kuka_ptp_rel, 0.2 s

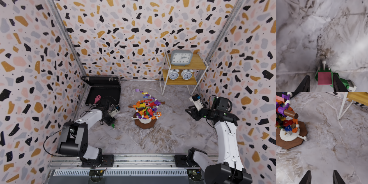R joints -21 59 59 -57 -40 -43, 257 -285 237, 62 45 -65, 58 -82 -1, 31. L joints -7 85 44 -37 8 36, 269 249 34, 20 -17 -96, -68 -73 -1, 37. Camera -129 62 879, 64 -2 -77, 0 -100 2

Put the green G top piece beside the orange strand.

R: GRIP(31.4)
L: PTP_REL {A1 -0.02, A2 0.07, A3 0.05, A4 -0.02, A5 0.01, A6 -0.01}
L: GRIP(37.0)
